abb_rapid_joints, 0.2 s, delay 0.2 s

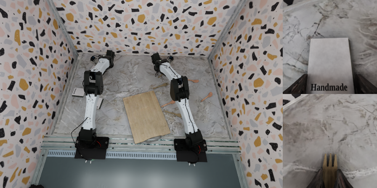R joints 21 156 138 -52 39 58, 582 -196 15, 47 -49 -73, -70 -71 3, 25. L joints -6 153 130 -52 -42 -65, 564 355 15, 27 64 -72, 91 -41 -3, 72. Camera -190 14 960, 50 -1 -87, 2 -100 2
T_ROB_R: MoveAbsJ [21.0,155.7,137.7,-52.2,38.9,57.7], vmax, fine, tool0;
T_ROB_R: g_MoveTo 24.7;
T_ROB_L: MoveAbsJ [-5.6,152.6,129.6,-52.0,-41.7,-65.0], vmax, fine, tool0;
T_ROB_L: g_MoveTo 71.6;

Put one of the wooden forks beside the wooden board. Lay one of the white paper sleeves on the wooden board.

T_ROB_R: MoveAbsJ [21.2,149.9,133.2,-51.4,39.2,58.4], vmax, fine, tool0;
T_ROB_R: g_MoveTo 10.5;
T_ROB_L: MoveAbsJ [-6.4,146.1,123.7,-47.9,-41.6,-63.4], vmax, fine, tool0;
T_ROB_L: g_MoveTo 61.6;
